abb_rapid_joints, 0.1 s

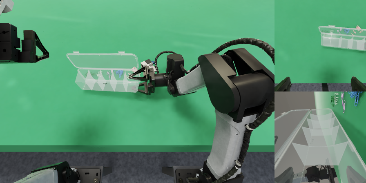R joints 13 126 54 44 -79 65, 353 21 78, -6 99 -9, -6 -9 -99, 81. L joints 13 78 99 -83 7 10, 282 274 322, 49 -1 -87, 1 -100 2, 93. Camera 54 7 568, 46 -1 -89, 0 -100 1
T_ROB_R: MoveAbsJ [12.9,126.3,53.8,43.7,-78.9,65.4], vmax, fine, tool0;
T_ROB_R: g_MoveTo 81.4;
T_ROB_L: MoveAbsJ [12.6,77.7,99.0,-82.9,6.7,10.4], vmax, fine, tool0;
T_ROB_L: g_MoveTo 93.2;

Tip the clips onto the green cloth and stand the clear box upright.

T_ROB_R: MoveAbsJ [14.1,122.8,50.7,39.5,-76.9,45.4], vmax, fine, tool0;
T_ROB_R: g_MoveTo 70.5;
